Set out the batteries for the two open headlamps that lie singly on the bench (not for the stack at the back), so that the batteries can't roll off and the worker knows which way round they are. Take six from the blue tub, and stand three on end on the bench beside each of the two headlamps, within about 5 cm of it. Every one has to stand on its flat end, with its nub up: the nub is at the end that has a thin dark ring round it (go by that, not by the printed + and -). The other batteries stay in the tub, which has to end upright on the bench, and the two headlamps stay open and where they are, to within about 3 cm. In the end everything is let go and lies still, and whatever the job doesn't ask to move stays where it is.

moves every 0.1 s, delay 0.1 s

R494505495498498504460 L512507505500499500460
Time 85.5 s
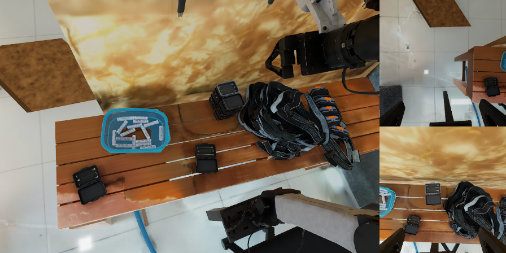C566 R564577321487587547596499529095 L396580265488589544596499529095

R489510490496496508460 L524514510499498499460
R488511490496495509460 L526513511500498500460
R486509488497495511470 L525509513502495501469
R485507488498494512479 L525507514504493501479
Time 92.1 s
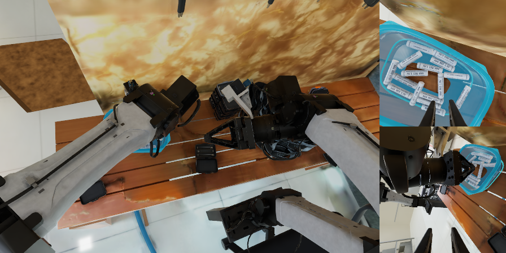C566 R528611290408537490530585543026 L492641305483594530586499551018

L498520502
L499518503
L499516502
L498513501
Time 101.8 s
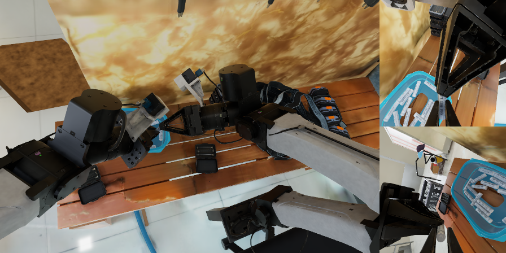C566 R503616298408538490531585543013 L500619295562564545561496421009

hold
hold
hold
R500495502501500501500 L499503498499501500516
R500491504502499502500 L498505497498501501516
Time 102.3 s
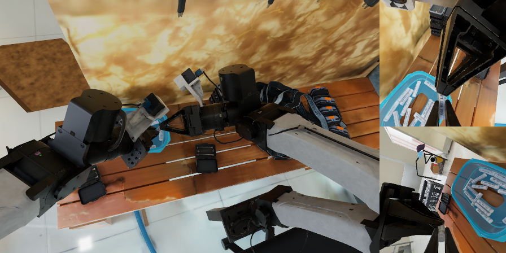C566 R503616298408538490531585543009 L500619295562564545561496421012

R507486509 L493499493498501502510
R514481514 L488491490
R523486513505501495500 L481494491498504509500
R529495507507503488500 L476495494498506514500
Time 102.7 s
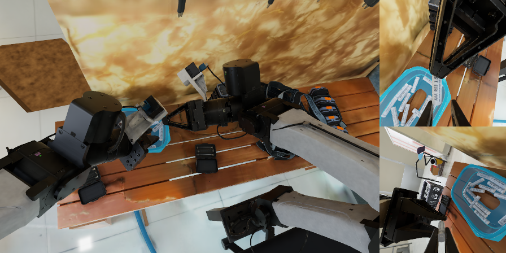C566 R505613301408538493531584545009 L498621293560567543561495421024

R534507498508504482500 L476498498498510518500
R537512497510506478500 L478499503498512520500
R539516498510507476500 L478508504496513522500
R539518500510507475500 L476517501493514523500
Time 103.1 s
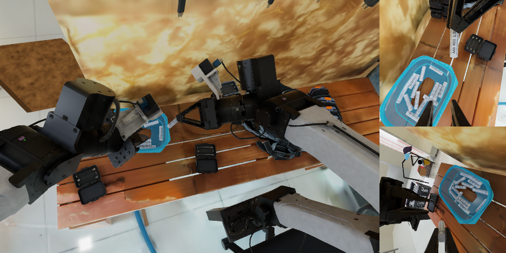C566 R514614302414551502545574550009 L492621294553576537555502417024

R540519501510507475500 L475519499491515523500
R541518502511508475500 L475516499491516522500
R542517503511508475500 L475514499491517521500
R543519502511508474500 L475515498490518520500
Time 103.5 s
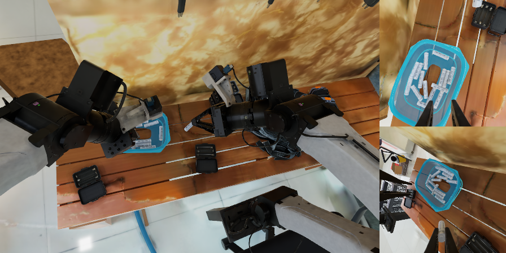C566 R524618303428568515564555553009 L486627296539589525543506410024

R543522501510509474500 L476516497488518519500
R544524500509509474500 L476516496487519518500
R533518499505506481500 L481510493490514513500
R530516500505506482500 L482508491490514511500
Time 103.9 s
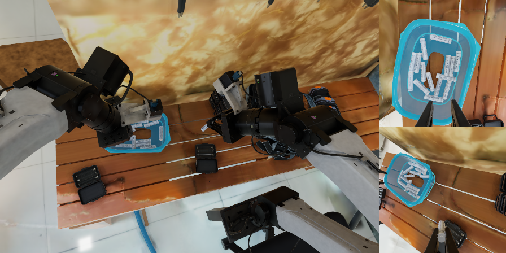C566 R534622304447579530578533553009 L481633299527596511528504404024

R527516499505505483500 L484506491490513510500
R527516498505505484500 L486506496490512509500
R520511498504503488500 L488505495492509507500
R516511498503503489500 L488505492492508506500
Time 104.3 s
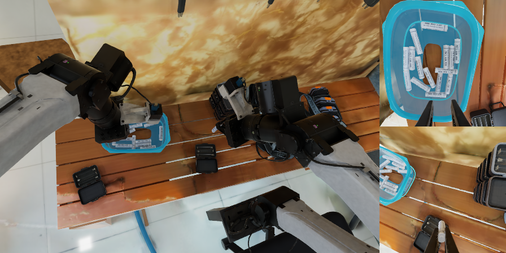C566 R541626305460584537585518550009 L478636300519598502517499401024

R513512498502502490500 L490503491492508505500
R512512498503502490500 L492502495493507505500
R511510500503503492500 L492503495493507505500
R510508501504503492500 L491503494492506505500
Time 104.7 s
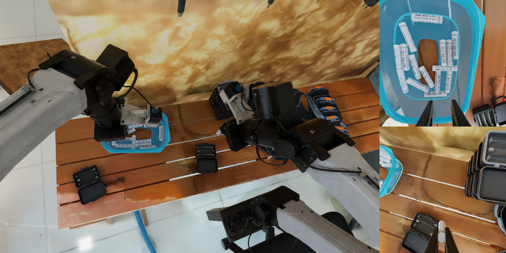C566 R545629304469586540587509549009 L477638299515599497510495401024

R510508502504503493500 L491502493492506504500
R509507501504503494500 L492501493493506504500
R507504501503503496500 L492499492494504503500
R504502501502502497500 L493497493495503502500
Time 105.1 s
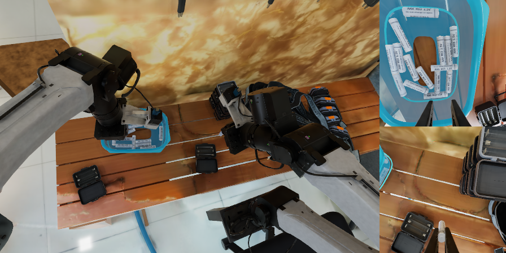C566 R547631304475587543588502548009 L476640299512599492506491401024

R503500502 L494497494496502501500
R502501501 L495497495496502501500
R502501500 L495497495497501501500
R502501500 L496498496497501501500
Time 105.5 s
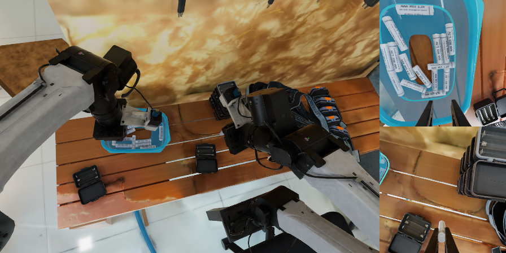C566 R547631304476586545588500547009 L476640298510599490504489401024

R502501500 L497499498
R501501499 L498499499
hold
L499501502
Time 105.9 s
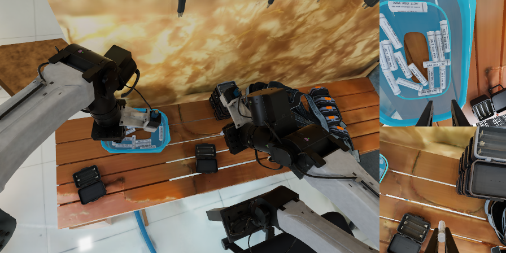C566 R547631305477586545588499547009 L475639297509599488503487401024

L499501502
L499501502
L499501502
L499501502
L499501502
L499501502
L499501502
R501511500 L501511498500500500489
R501519501 L503519495500500501489
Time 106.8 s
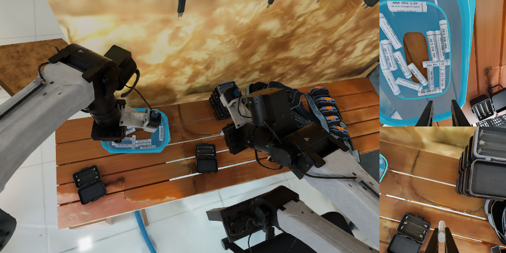C566 R547632304477587545589499547009 L475639297509599487503487401022

R501520502 L503523492499501501494
R499515505 L503522493
R498510508503501501500 L505518496
R498509508503501501500 L506516496
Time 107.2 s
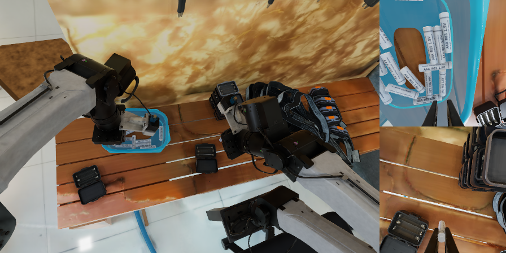C566 R548639303479588542588499547009 L474645297509599487503486401014

R498507507503501501500 L506514495
R498503507503501502500 L506511495
R498499507503501502500 L506508494
R498498506 L505505494
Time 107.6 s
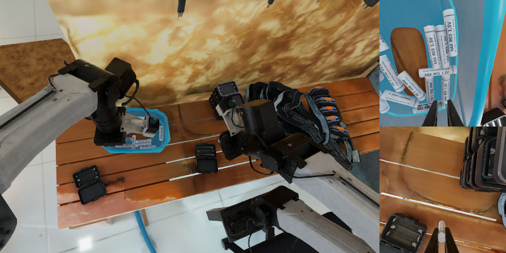C566 R548642303479588543589499546009 L474648297509599488503487401014

R499498505 L505505493
R499498504 L505505493
R500499504 L505505493
R500502503 L505506493
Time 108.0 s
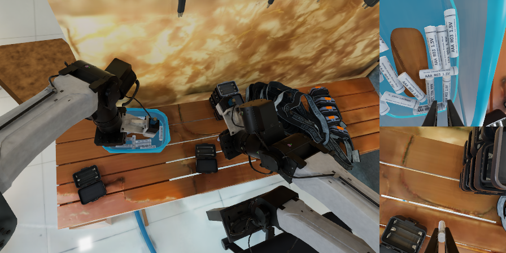C566 R548641304478587544589499546009 L474649297509599488503488401014

R500505502 L504507494
R500508501 L503507495
R500509501 L503508497
R500506502 L503508497
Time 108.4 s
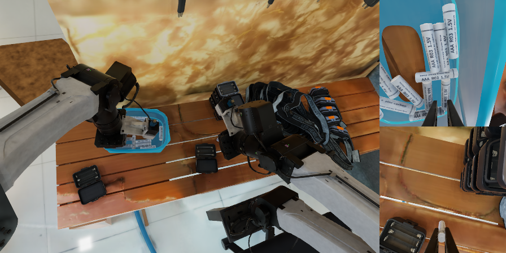C566 R548643304478587544589499546009 L474651296509599487503487401014

R500502503 L503507497
R500500502 L503502497
L503501497
L503501497
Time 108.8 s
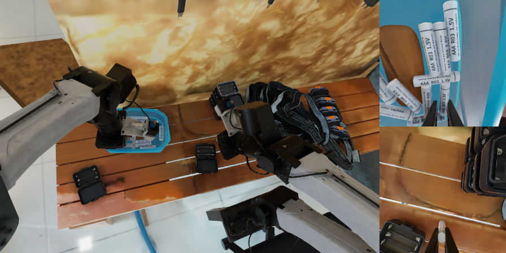C566 R548644304478587545589499546009 L474652296509599487503487401014

L503501497
L503501497
L502501497
L502501497
L502501497
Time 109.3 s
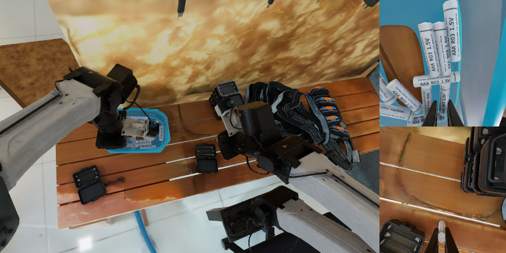C566 R548644304478587545589499546009 L474652296508599488503487401014

L502501497
L502501497
L502501497
L502501497
R499497501501499500516 L502497498500500499493
R499494503502499500516 L503493499501500499493
R498491504502500501510 L504489500
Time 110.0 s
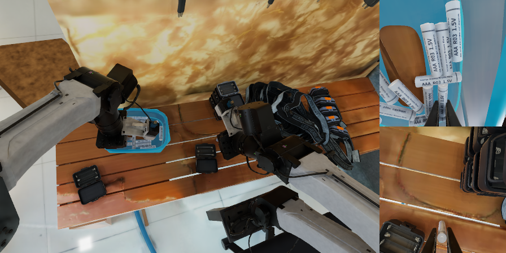C566 R548644304478587545589499546020 L474652297508599488503488401010

R497488505503500501500 L504485500502500498500
R498481504 L504475500
R498475503 L504466499
R498468502 L503454499502500497500
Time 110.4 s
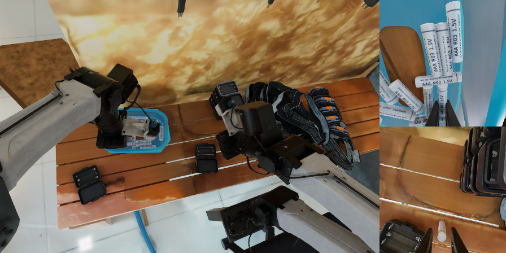C566 R548643305477586546589499546024 L474652297508599488503488401009

R499467500 L503443501503499496500
R496467496498498504500 L508441502505497489500
R493467492496497508500 L512442500507494482500
R484471488494497513500 L518449498507492477500
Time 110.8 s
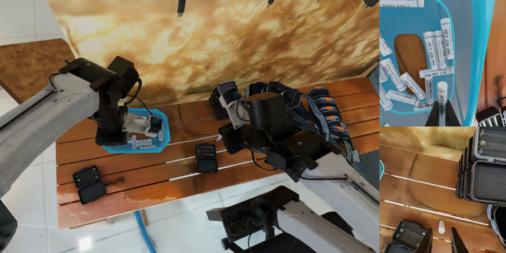C566 R547633306475584548589500545024 L476644297511599489503489401009

R475475485493495517500 L523457498508492474500
R468480482492495520500 L527463504508491473500
R464481482492495522500 L528466508509490472500
R460479482493495523500 L531465511510490472500
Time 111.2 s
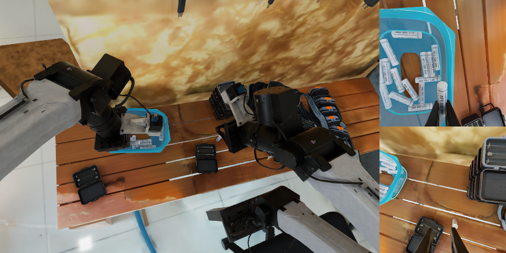C566 R542627303462582543587515547024 L482638292530595492508490401009

R458478483493495524500 L532462512511490471500
R457477486494495524500 L533459514512490470500
R458478487494496525500 L535458514512490470500
R458478487494496525500 L536457514513490470500
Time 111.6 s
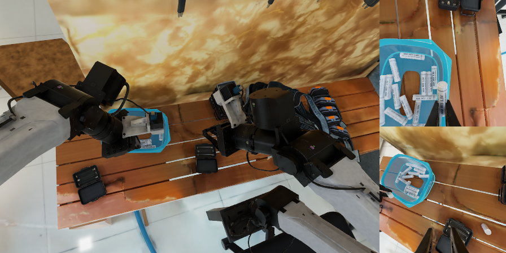C566 R531623299445575536580535549024 L489637292550587500516491402009

R458479487494496525500 L536456515513490470500
R468481491496497519500 L529457514512494476500
R470483493497497518500 L522458515511497482500
R472484495498497517500 L514460516510498487500
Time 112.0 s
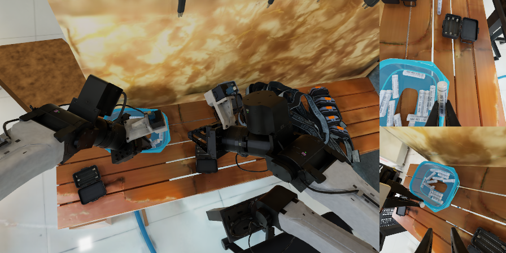C566 R521620296430565531570552548024 L496635292565575509524491403009

R472487495498497516500 L508465512509499490500
R477487496498497513500 L506468508508500492500
R479489499499498511500 L504469506507501494500
R482492500499498509500 L503473506507501495500
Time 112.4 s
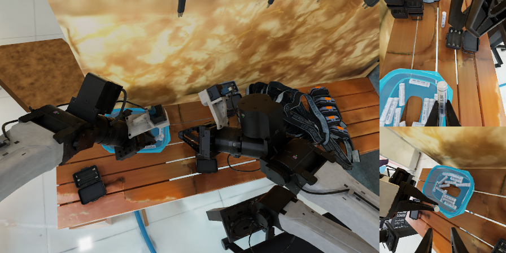C566 R515619295423557529563562547024 L499631294569571513525493404009

R483495499500497508500 L502482505504500497500
R484496499500497507500 L501491505503500498500
R484495499500497507500 L501496504
R484495499500497506500 L501497504
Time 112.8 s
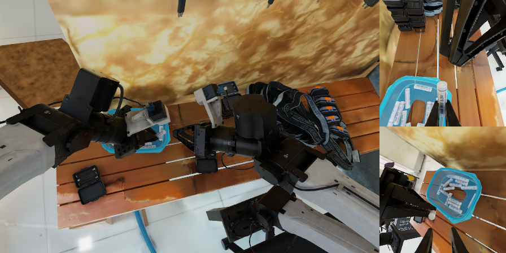C566 R512619296420553528560565546024 L500626294572568515524496403009

R486495499501498506500 L501498502
R489494498501498505500
R492494498501498504500
R494494499501498503500 L499502500
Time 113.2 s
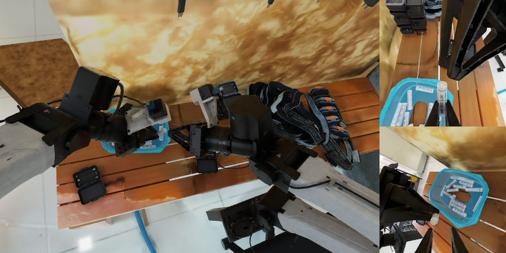C566 R509619296418551527557567546024 L500625295573567516524497403009

R494495498501498502500 L499502500
R495496498501498502500
R495496497
R496496498
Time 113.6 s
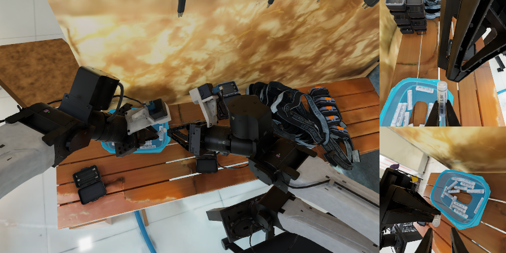C566 R509619296418550527557568547024 L500625295573567516524497403009

R497498498
R498499499
hold
hold
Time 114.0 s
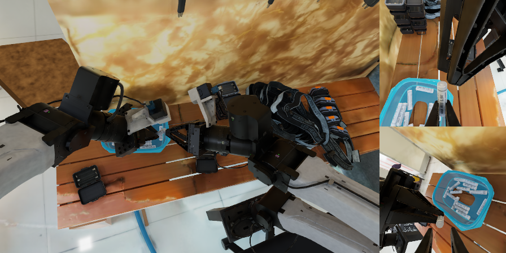C566 R508618296417549527555568548025 L500625295573567516524497403009

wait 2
R497501501
R494503501
R492504502
R492503504
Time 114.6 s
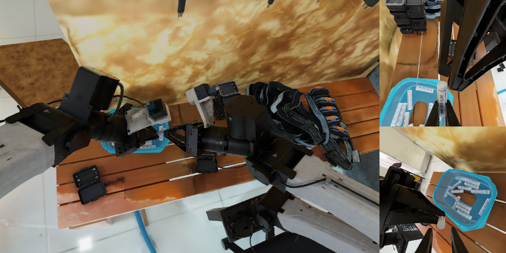C566 R506619295416549525555569548025 L500625295573567516524497403009

R493502506
R493502507
R495501507502502500500
R497499506502502500500
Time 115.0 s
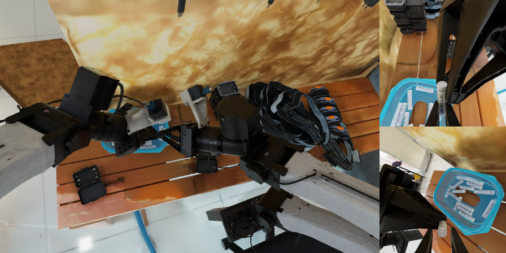C566 R504621295416549524554569548025 L500625295573567516524497403009

R499498505502503500500
R500497505
R500498505
R501498505
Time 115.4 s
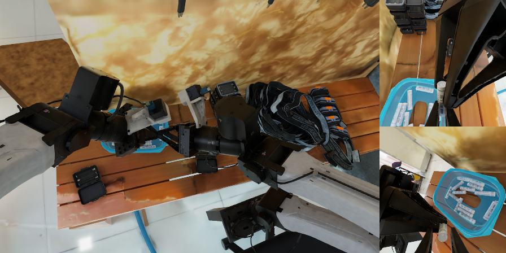C566 R503621295416549525554569548025 L500625295573567516524497403009

R501498504
R500498503
R500498502
R500498501
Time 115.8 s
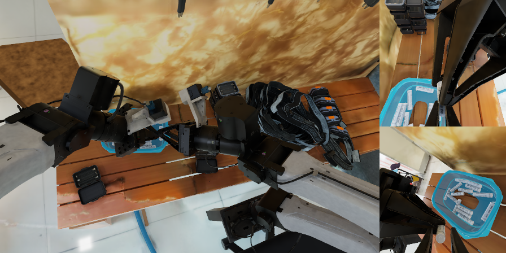C566 R503621296417549527556568548025 L500625295573567516524497403009

R500498500
R499498500
R499498500
R499498500
R499498500
R499498500
R499498500
hold
R499498500500499501483
R500499500500499501483
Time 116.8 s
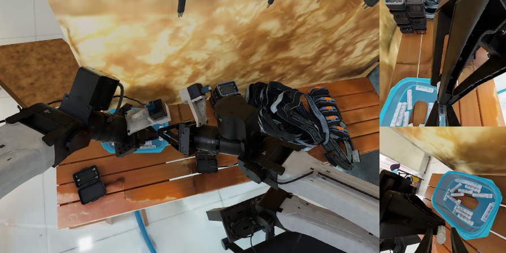C566 R503621297417549527556568548020 L500625295572567516524497403009

R500500500500499500492
hold
hold
hold
R499492500501498502500 L497502500499500501516
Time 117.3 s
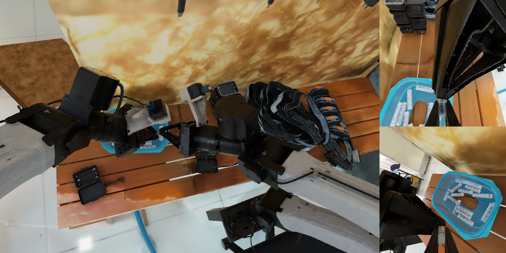C566 R503621297417549527556568548010 L500625295572567516524497403009

R498484501503498503500 L493503501499500501516
R506479503503498502500 L489498499499500501510
R516479504 L485494497
R532491503503502491500 L481494500500499505500
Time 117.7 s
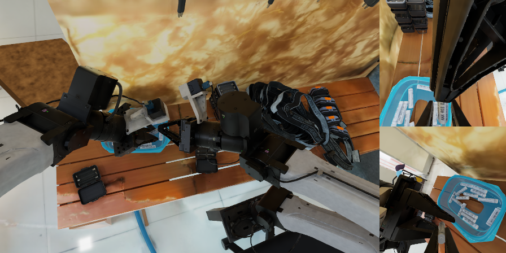C566 R503615297415545527552569551010 L498626296572568516525497403024

R541506499502502482500 L480494503501499509500
R533516495500501482500 L485492503502500508500
R537527494498502478500 L487492510504499510500
R542534494498503475500 L487497515505499512500
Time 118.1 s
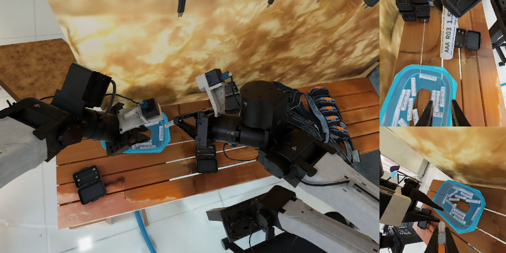C566 R511611299419550531558562553009 L494627296567573516526497403024

R538528496499504478500 L488499514504499511500
R541526496501504477500 L488507516504498513500
R544527496501504475500 L487514517503498515500
R539524497501504478500 L489513514502498513500
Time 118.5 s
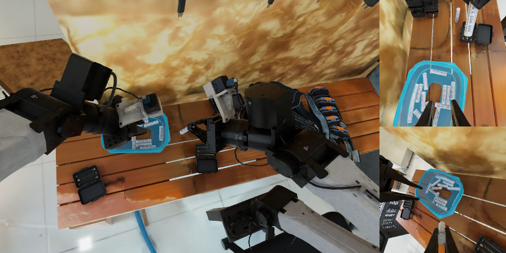C566 R521616299430564533570549552009 L491626300559578522527506404024

R543524497501504477500 L490513516503498514500
R546524497502504475500 L489512517503498515500
R540520497501504479500 L491510515503498513500
R540519496502503479500 L492512513503498513500
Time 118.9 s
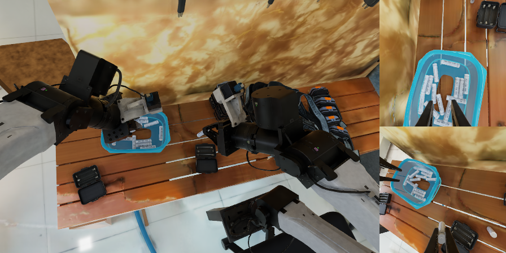C566 R532621299445574538580534550009 L488630306548584526530512405024

R538519496501503479500 L493512510502499513500
R538519497502503479500 L495511511502499512500
R530517496500503483500 L497508509502500510500
R527518495500503485500 L497508506502500509500
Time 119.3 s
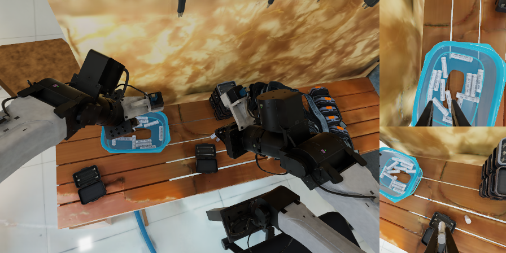C566 R540624299458580542585519549009 L485634309538588529530518406024

R524519495499503486500 L499507504501500508500
R523521494499503487500 L500507505501500507500
R521523493498503487500 L500507504501500506500
R520523492497503488500 L500506504501500506500
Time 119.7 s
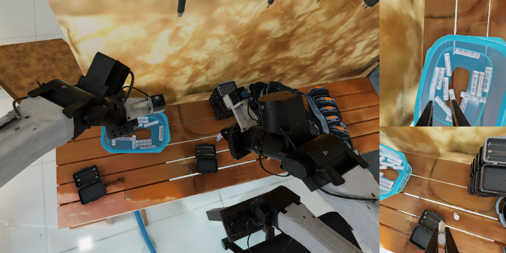C566 R544625300465582545587510549009 L485637310532590531529522407024

R519521493497503489500 L500505504501500505500
R519521493497502489500 L501505504501500505500
R518522492497502489500 L502505504501500505500
R516519492497502491500 L502503504502500504500
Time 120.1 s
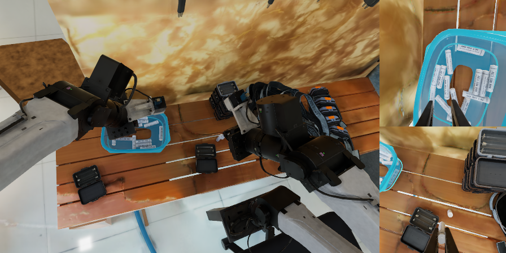C566 R547628300470584546588505548009 L484639310528591532529523407024

R513517492497502493500 L503501504501501503500
R511514493497502494500 L503499504
R510514492497501495500 L503499504
R510513493497502495500 L503499503
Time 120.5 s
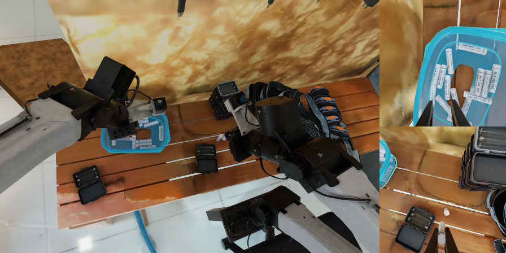C566 R548629300473584547588502547009 L484639311526591532529525407024

R510513492496501495500 L503499503
R508511493497501496500 L502500502
R506508495497501497500
R504505497 L500501498
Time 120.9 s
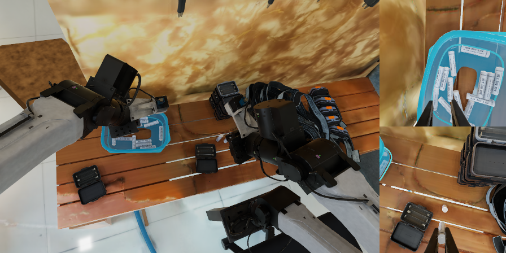C566 R549631299476586545588500547009 L484639312526591533528526408024

R502501499 L500501498
R500500500
hold
hold
